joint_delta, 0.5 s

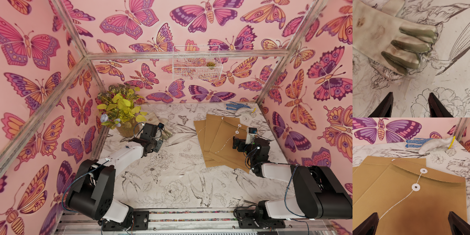R joints -2 87 21 40 2 2, 377 -319 76, 90 -6 -43, -8 -100 -4, 95. L joints -19 91 52 -17 -5 12, 368 193 73, 56 -10 -82, -44 -88 -19, 51. Camera -51 66 800, 64 0 -77, -1 -100 -1

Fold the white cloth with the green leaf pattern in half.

L478713820180530632499
